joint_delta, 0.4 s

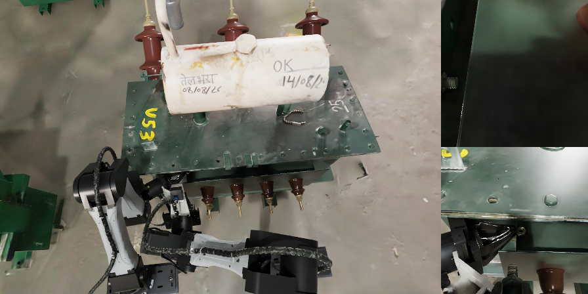R joints 76 105 55 -13 57 60, 225 91 32, 87 4 -49, 3 -100 -2, 15. L joints 3 140 28 85 62 103, 334 103 -73, 48 -85 -21, -25 9 -96, 7. Camera 58 -22 803, 38 -2 -92, -10 -100 -1

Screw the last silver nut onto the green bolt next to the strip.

R500500500500500500485 L505495500483494506498
